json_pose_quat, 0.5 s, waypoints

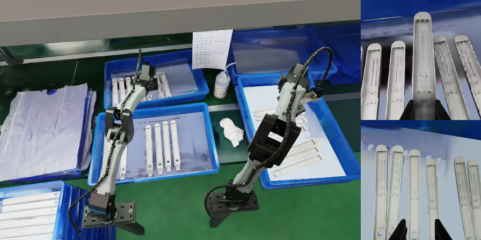R 288 -540 211, 4 -49 -87, -99 -11 1, 34. L 661 73 64, 72 1 -69, -1 -100 -2, 25. Camera -170 -40 939, 54 -4 -84, -10 -100 -2
{"right": {"position": [0.288, -0.540, 0.211], "rotation": [0.172, 0.723, -0.643, 0.184], "gripper": 0.034}, "left": {"position": [0.661, 0.073, 0.064], "rotation": [0.007, -0.920, 0.007, -0.391], "gripper": 0.025}}

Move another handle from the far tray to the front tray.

{"right": {"position": [0.288, -0.540, 0.210], "rotation": [0.170, 0.728, -0.638, 0.185], "gripper": 0.035}, "left": {"position": [0.664, 0.071, 0.106], "rotation": [0.000, -0.913, 0.002, -0.408], "gripper": 0.014}}
